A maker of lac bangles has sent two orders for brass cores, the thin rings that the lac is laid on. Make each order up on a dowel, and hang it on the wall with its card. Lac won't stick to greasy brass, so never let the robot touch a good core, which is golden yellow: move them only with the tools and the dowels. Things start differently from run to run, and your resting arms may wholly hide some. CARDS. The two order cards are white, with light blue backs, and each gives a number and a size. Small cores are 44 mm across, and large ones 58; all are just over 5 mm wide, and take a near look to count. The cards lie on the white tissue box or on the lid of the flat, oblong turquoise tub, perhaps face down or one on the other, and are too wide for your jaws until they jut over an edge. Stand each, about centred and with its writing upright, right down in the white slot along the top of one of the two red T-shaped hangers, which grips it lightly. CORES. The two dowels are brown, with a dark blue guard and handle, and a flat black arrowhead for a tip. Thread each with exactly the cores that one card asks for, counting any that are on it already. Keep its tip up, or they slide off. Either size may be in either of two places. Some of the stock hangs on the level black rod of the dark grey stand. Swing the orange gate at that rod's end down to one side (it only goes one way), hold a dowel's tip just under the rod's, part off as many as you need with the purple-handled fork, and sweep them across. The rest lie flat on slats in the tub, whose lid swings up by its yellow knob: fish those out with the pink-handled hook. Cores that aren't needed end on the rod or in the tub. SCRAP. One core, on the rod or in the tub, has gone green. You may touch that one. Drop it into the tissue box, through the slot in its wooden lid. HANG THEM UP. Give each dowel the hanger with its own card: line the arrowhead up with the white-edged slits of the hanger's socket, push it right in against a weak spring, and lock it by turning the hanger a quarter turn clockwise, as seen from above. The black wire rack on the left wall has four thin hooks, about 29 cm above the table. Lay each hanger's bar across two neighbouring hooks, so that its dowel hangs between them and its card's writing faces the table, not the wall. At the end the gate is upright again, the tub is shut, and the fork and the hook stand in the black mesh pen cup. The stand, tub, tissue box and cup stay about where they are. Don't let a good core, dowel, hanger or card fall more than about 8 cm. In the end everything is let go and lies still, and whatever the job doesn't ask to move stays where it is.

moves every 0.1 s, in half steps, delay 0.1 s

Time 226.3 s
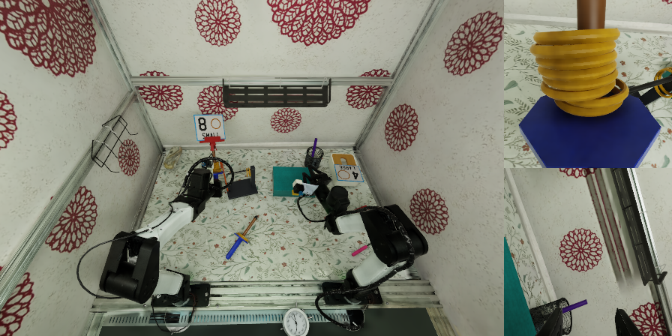C550 R556670388466496594533406508042 L459681379517557580598484490019

R501532484468522526500 L407482547532460517490
R500530482472518524500 L413486541529462516490
R500532482470520525500 L408488540529460516490
R500534482471520527500 L406482540532460517490
R498528483475518525500 L411478538531462515490
